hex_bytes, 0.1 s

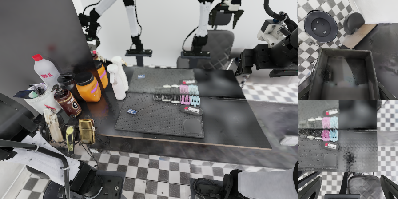R 304 252 328, 5 88 47, 99 0 -11, 92. L -588 472 231, -40 89 20, -62 -43 65, 82. Camera 559, -3 73 68, 100 5 0

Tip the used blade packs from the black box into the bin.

8008008008008008000007CE80472883A8BC88841B
